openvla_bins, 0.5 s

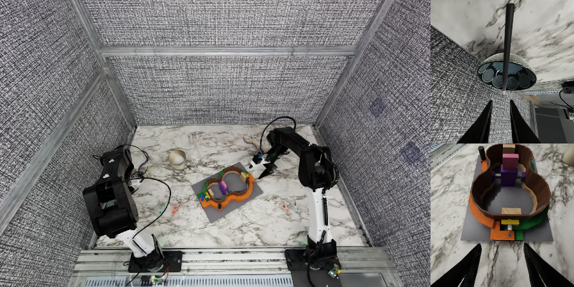R 202 139 950, -60 72 34, -50 -68 54, 65. L -416 233 807, -42 78 47, 76 58 -28, 26. Camera 880, 0 -64 -77

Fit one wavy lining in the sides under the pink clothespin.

130 130 124 122 140 127 184 129 124 134 137 122 120 77
